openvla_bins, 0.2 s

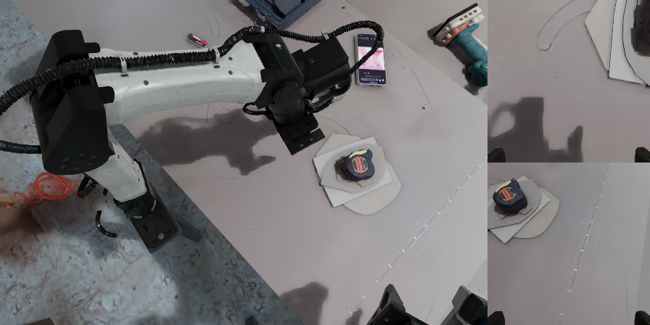R 267 221 464, 35 -40 85, 88 46 -15, 94. L 102 -78 628, 26 17 95, 43 86 -28, 93. Camera 699, 0 -31 -95

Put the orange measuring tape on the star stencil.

128 128 128 128 128 128 255 103 112 122 131 132 112 254
